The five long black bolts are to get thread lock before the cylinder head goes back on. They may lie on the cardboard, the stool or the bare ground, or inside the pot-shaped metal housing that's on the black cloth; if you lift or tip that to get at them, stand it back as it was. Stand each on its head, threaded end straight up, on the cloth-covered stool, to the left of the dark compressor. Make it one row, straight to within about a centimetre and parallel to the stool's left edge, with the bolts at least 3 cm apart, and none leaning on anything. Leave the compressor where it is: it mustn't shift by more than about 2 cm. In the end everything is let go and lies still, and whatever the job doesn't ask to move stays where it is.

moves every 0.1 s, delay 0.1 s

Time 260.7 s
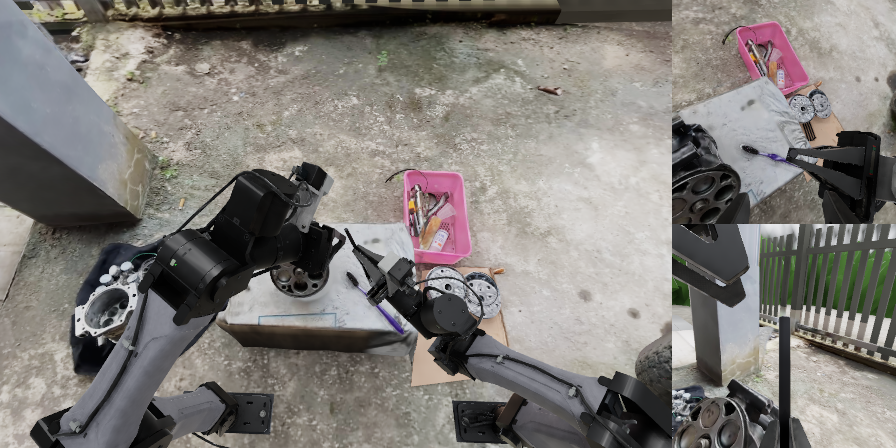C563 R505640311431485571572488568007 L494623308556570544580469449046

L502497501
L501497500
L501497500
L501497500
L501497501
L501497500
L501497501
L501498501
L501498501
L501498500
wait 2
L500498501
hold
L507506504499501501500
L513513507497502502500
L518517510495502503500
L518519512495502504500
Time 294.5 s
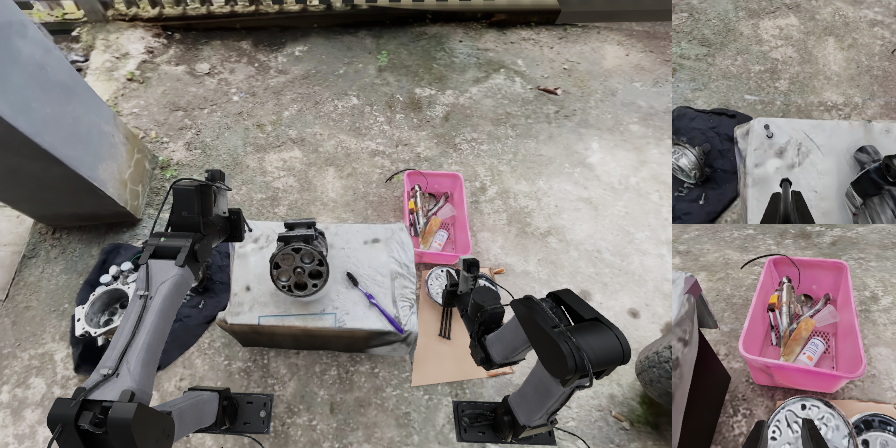C563 R577716324497550586600499504021 L437666338503578562600497499007

R539568463475521505500 L488556506494497504494
R532566459476520505500 L490546504498497504494
R518564449475517505500 L491530503501498504494
R510560443475514504500 L492519503502498503494
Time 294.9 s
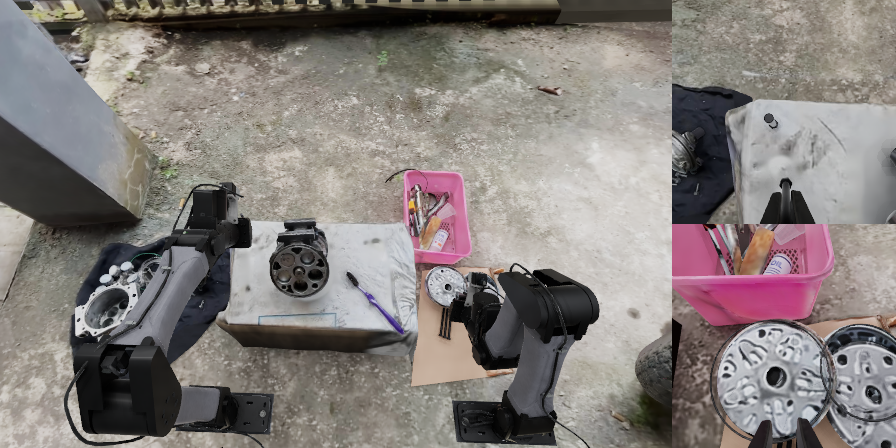C563 R587739313508572569599503486017 L435684340502584554600498500007

R502553447478510502500 L492510503502498503494
R498550453480506500500 L492507501501498503494
R497543467485504499500 L492509499500498503494
R501538478489503497500 L492510497499498503494
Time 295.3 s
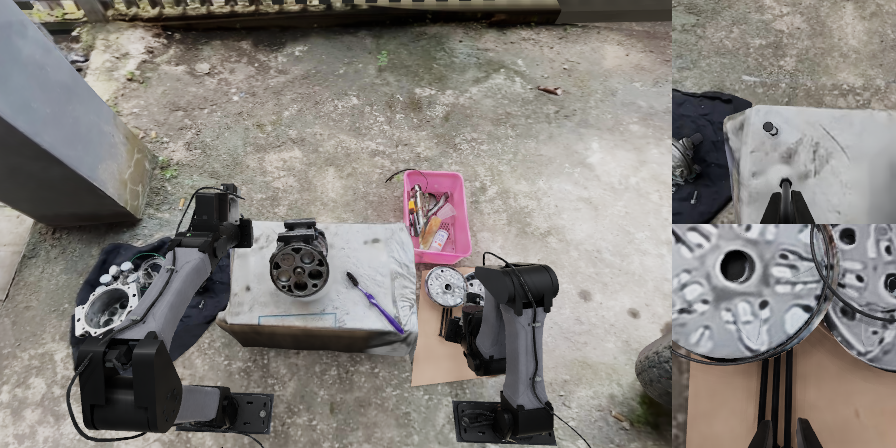C563 R587758298508586550598503479017 L435685341502583556600498500007

R505526485493504497500 L492510496499498503494
R506518487495503497500 L492511495498498503494
R507508486495503496500 L492511495498498503494
R506504487496503496500 L492510495498498503494
